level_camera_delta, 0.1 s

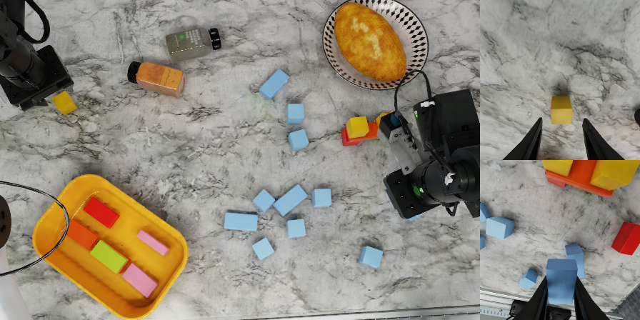R 265 648 118, 1 100 10, 92 -5 40, 28. L -342 697 309, 1 100 6, 85 -4 52, 49. Camera 749, 0 97 25, 100 0 0

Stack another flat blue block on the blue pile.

R523500497504482499472 L500500500500500500499
